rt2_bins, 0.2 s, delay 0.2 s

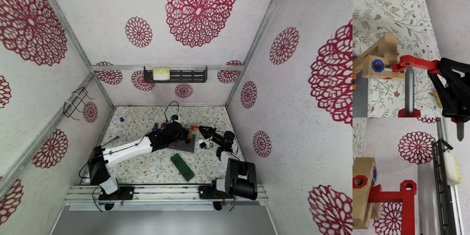R 333 -227 223, 64 77 0, 0 0 100, 14. L 289 -129 255, 58 -63 -52, -23 -74 63, 13. Camera -118 -61 887, 64 -1 -77, -1 -100 0

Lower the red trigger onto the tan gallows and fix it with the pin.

0 128 128 124 128 128 128 255 128 128 128 128 128 128 255
